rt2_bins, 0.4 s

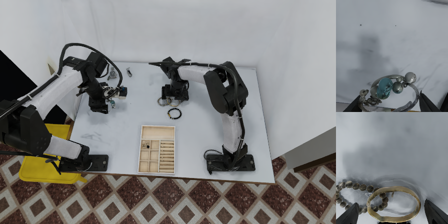R 309 -72 18, 1 11 -99, 3 -99 -11, 80. L 221 218 133, 0 -10 -99, -99 -12 1, 68. Camera -196 -45 872, 46 0 -89, 0 -100 0

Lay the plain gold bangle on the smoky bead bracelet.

0 129 128 132 128 127 128 96 128 128 128 128 128 128 81
